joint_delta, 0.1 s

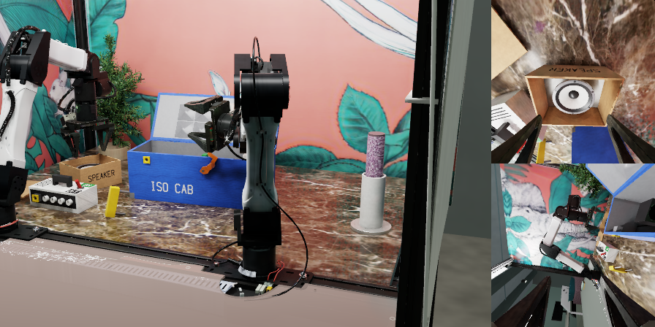R joints 22 72 29 49 -59 81, 244 -53 238, 18 98 3, 18 -1 -98, 69. L joints 0 113 96 -73 1 -66, 373 325 99, -1 -1 -100, 94 -35 0, 91. Camera -973 -642 518, 90 34 -27, 35 -94 0

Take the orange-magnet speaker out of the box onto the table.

R500500500500500500501 L500498465540500511501
